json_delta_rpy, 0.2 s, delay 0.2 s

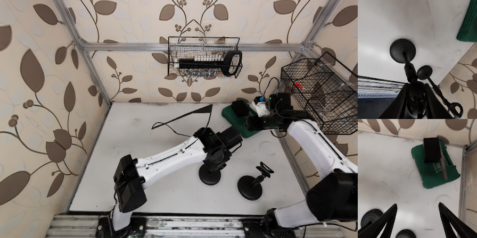R 406 -296 204, 55 10 -83, 17 -98 0, 79. L 219 -98 183, 17 -30 -94, 51 -79 34, 32. Camera -55 62 802, 63 1 -77, 1 -100 0

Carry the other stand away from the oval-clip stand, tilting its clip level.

{"left": {"position": {"x": -2.4, "y": 12.1, "z": 15.2}, "rotation": {"roll": 0.1, "pitch": 0.2, "yaw": 0.0}, "grip": 0.00}}
